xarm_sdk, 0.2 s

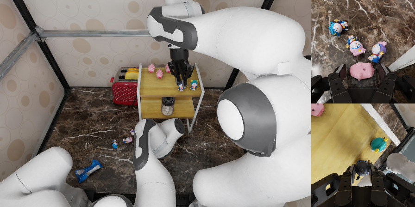R 424 -173 375, -32 -15 -94, -69 -64 34, 26. L 321 33 26, 20 61 -77, 95 -32 -1, 63. Camera -137 -69 892, 64 1 -77, 2 -100 0
right.set_servo_cartesian([424.4, -172.8, 375.1, 160.2, 6.1, -49.0])
right.set_gripper_position(264)
left.set_servo_cartesian([320.8, 33.1, 26.0, -179.3, -39.6, 70.7])
left.set_gripper_position(635)

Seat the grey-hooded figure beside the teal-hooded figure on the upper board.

right.set_servo_cartesian([425.7, -173.4, 374.4, 160.3, 5.9, -49.0])
right.set_gripper_position(0)
left.set_servo_cartesian([320.3, 32.3, 25.3, -179.3, -39.6, 70.6])
left.set_gripper_position(634)
